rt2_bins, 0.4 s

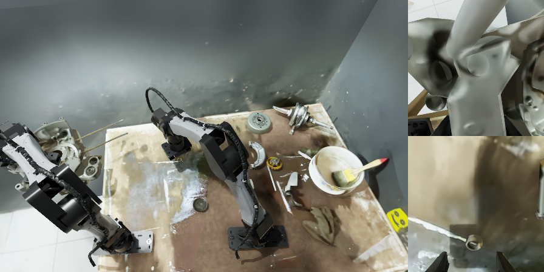R 318 45 33, 0 0 -100, 48 -88 0, 47. L 183 450 158, 0 14 -99, 99 -10 -1, 47. Camera -177 -31 922, 55 -3 -83, -4 -100 1

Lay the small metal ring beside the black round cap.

0 128 129 125 127 127 128 126 128 128 128 128 128 128 250
